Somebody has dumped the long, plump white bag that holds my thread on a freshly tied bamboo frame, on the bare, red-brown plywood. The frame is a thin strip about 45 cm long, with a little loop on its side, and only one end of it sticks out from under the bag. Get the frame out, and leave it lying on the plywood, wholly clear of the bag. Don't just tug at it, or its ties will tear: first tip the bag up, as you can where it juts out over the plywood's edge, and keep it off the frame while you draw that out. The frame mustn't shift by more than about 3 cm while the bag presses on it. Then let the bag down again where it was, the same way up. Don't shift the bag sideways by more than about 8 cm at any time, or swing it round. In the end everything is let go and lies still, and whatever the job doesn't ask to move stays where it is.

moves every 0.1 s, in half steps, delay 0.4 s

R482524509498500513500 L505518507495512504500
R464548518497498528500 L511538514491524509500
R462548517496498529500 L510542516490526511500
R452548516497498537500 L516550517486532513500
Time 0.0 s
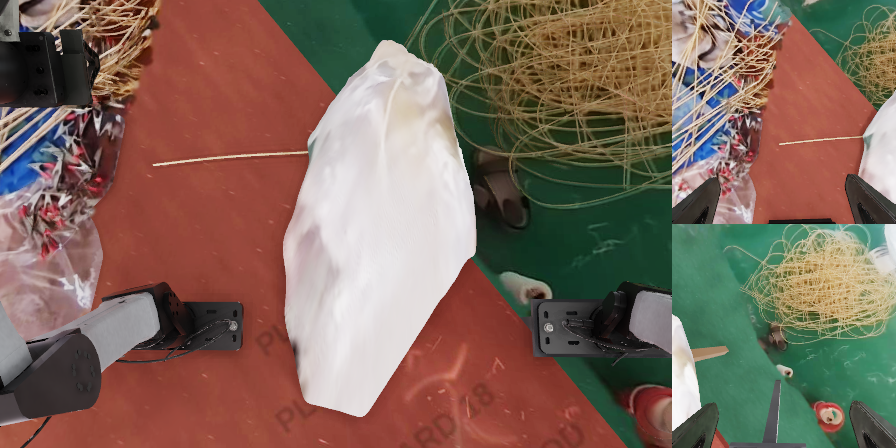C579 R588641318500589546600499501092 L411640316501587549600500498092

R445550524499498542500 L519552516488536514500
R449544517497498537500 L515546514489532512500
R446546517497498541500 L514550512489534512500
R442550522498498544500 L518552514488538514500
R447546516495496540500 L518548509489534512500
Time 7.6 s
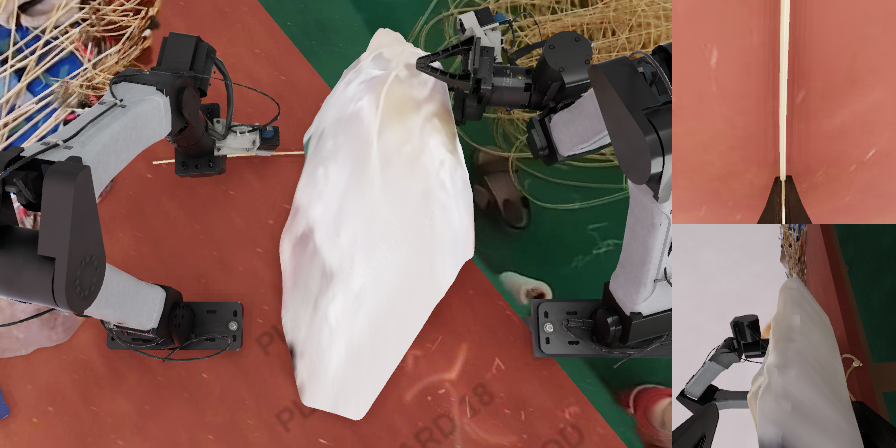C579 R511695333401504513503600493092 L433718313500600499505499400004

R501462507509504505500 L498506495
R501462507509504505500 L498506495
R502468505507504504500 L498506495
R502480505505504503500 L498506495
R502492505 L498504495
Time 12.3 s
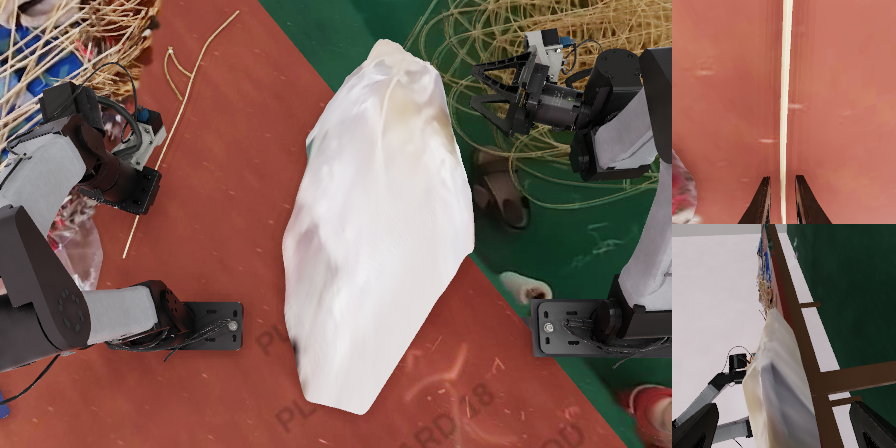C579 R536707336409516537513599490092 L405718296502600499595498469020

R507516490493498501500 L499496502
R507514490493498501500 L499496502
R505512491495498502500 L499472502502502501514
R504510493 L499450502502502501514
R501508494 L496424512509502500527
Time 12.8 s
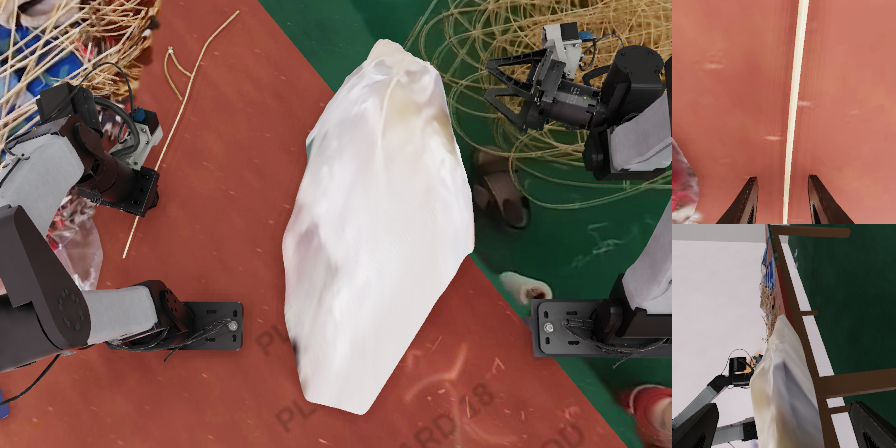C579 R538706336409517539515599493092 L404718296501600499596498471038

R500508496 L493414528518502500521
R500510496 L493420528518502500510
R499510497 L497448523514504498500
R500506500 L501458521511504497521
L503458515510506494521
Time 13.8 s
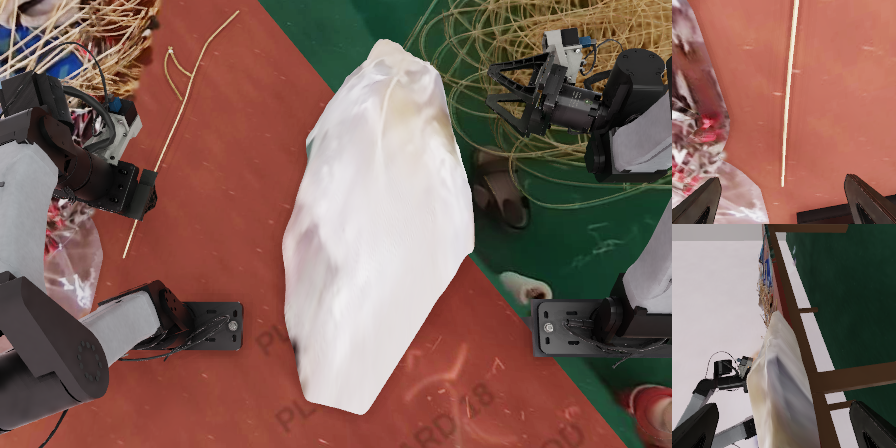C579 R539707335409517537514599491092 L404701294501600503596500473091

L504468518509506496500
L503468517509506496500
L503472517509504496500
L503478517509504496500
L504482518508506497500
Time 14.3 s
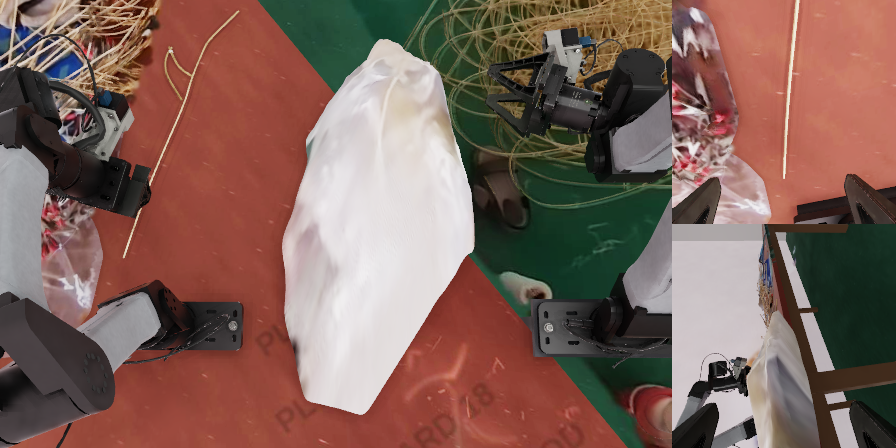C579 R539707335409517537514599491092 L404697294502600506596500473091

L503484515508506497500
L503484515508506497500
L503486515506506496500
L504488513505504498500
L503494508
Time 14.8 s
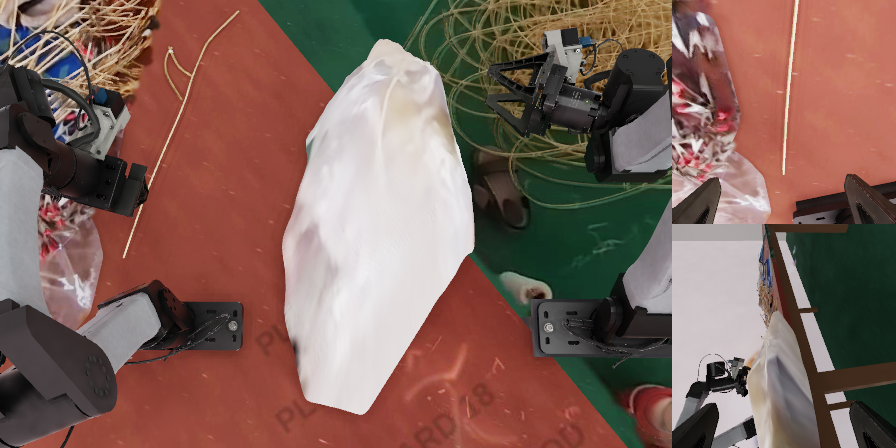C579 R539707335409517537514599491092 L404695294502600507596499473091

hold
hold
hold
hold
hold
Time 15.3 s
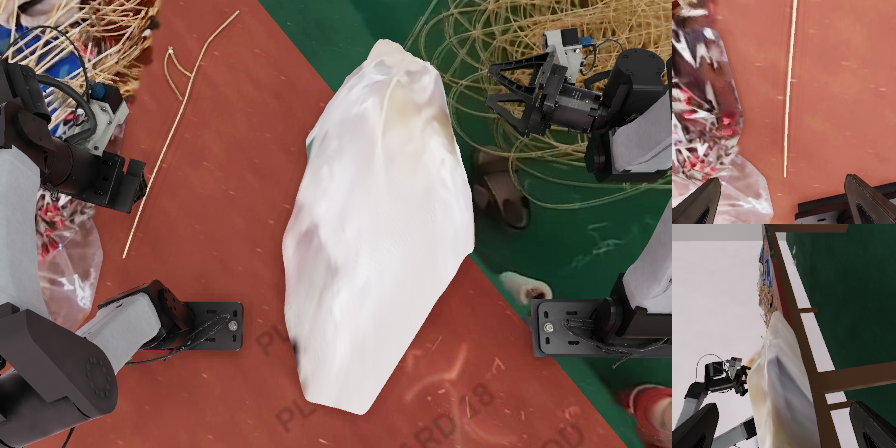C579 R539707335409517537514599491092 L404693296503599510596499472091

hold
hold
hold
hold
hold
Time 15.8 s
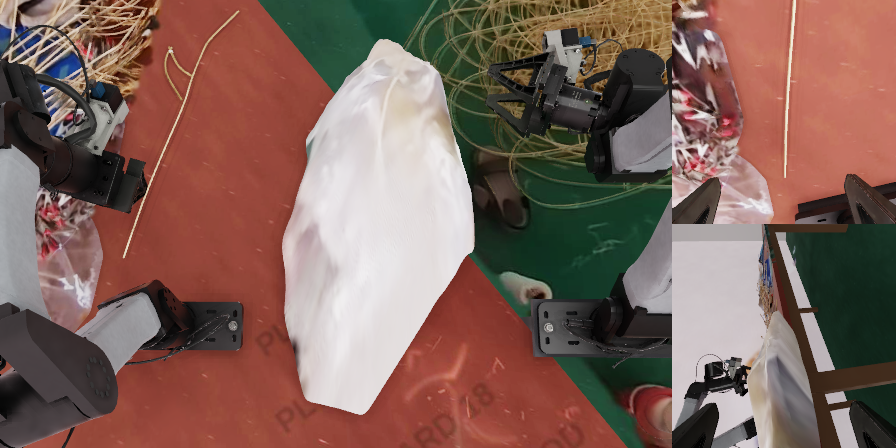C579 R539707335409517537514599491092 L404693296504599510596499471091

hold
hold
hold
hold
hold
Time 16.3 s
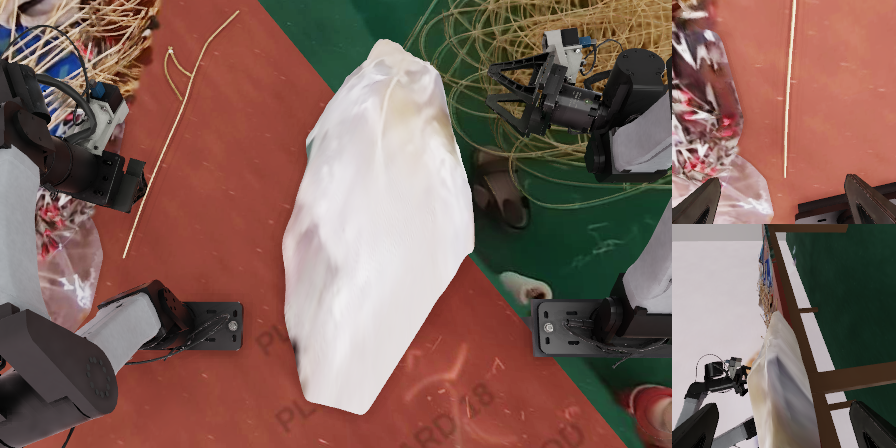C579 R539707335409517537514599491092 L404693296504599510596499471091

done
